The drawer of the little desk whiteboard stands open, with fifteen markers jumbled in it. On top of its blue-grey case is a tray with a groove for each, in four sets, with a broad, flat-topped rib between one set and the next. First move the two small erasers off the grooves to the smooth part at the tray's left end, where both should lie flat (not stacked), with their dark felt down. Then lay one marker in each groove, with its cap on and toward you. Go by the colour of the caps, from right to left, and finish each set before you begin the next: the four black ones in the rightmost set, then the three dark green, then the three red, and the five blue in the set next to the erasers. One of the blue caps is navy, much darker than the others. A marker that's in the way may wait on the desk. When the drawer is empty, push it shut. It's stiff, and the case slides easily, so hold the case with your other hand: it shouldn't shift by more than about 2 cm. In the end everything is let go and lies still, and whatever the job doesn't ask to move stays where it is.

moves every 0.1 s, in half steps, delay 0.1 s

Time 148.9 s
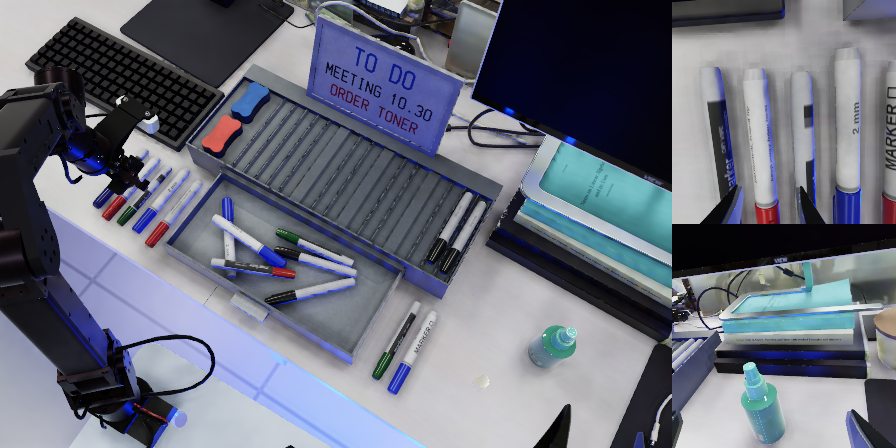C564 R578681273530508595593517469088 L418711369516596521580500440028

L550486463500514500500
L565482457500518500500
L543488470500512500500
L540490469499512498500
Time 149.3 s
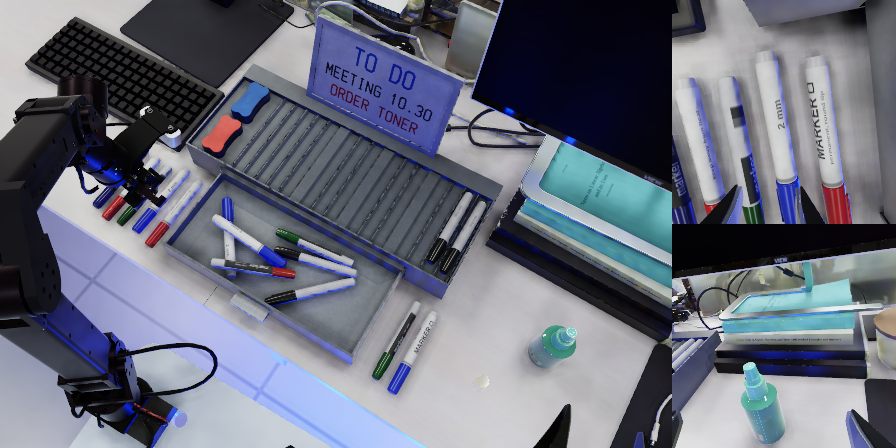C564 R578681273530508595593517469088 L428708362518596520573500432028

L549488461499514498500
L563484453499518498500
L543490467499510498500
L542492468498510501500
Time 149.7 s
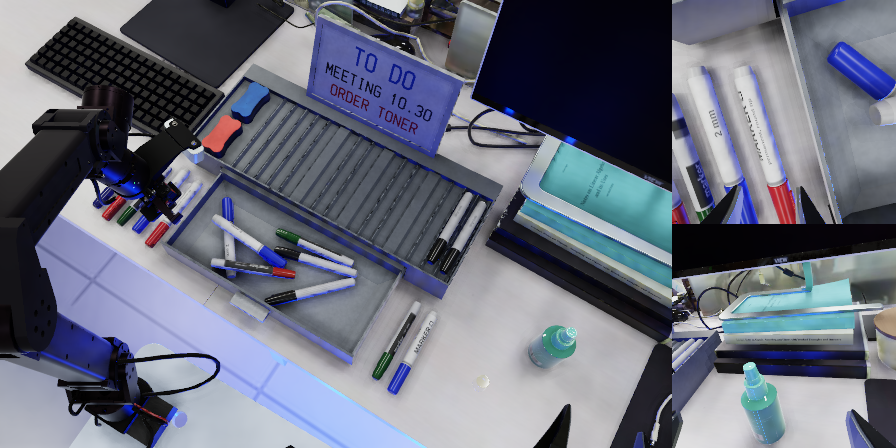C564 R578681273530508595593517469088 L437706356520596518567500425028

L552492462498512501500
L563488453499518498500
L539492467499510498500
L539494467498510501500
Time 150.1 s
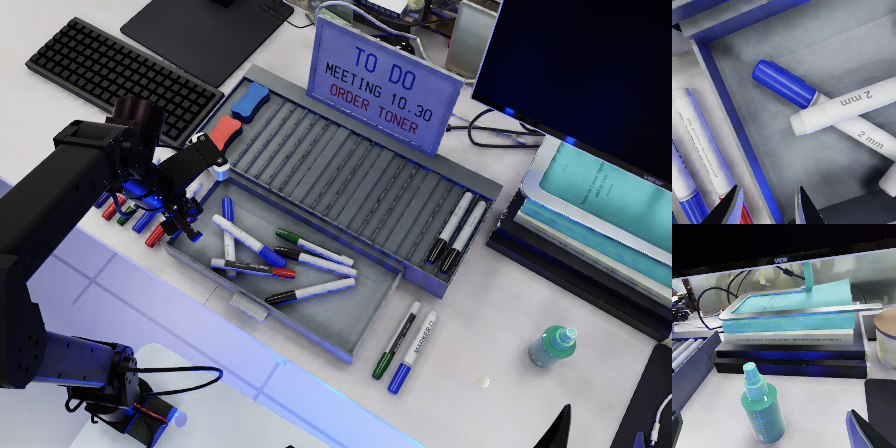C564 R578681273530508595593517469088 L446705349522596517559500419028

L551494460498512501500
L563492453497516499500
L540494469499510498500
L540496469500510500500
